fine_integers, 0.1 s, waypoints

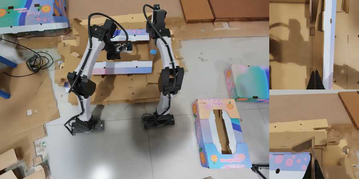R 558 -222 289, 84 -2 -55, -3 -100 -1, 3. L 357 0 243, 3 -37 -93, -100 3 -4, 0. Camera -151 -29 1017, 36 -6 -93, -8 -100 3
55808,-22169,28925,27566,-501,14915,279,35745,-11,24293,19947,-20683,4245,0

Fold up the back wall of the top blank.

55765,-22169,28991,27581,-468,14875,0,29428,-3488,24293,19944,-22205,8329,0
